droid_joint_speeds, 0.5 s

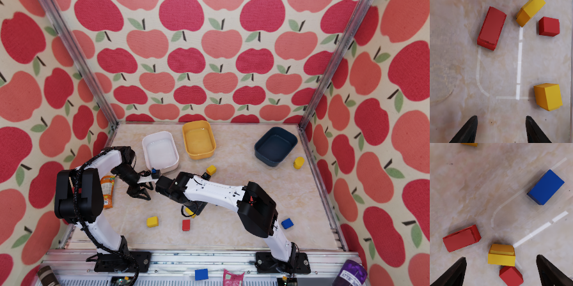R joints 66 119 100 -70 19 103, 215 41 95, 29 -13 -95, -59 -80 -7, 80. L joints 5 103 67 -71 28 91, 255 245 77, -22 -49 -84, -96 -5 28, 55. Camera -115 -41 894, 63 0 -78, 0 -100 1

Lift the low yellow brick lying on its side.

[0.05, 0.24, 0.28, -0.06, -0.11, 0.11, 0.15, 0.00, -0.01, -0.01, 0.01, 0.01, 0.00, 0.41]
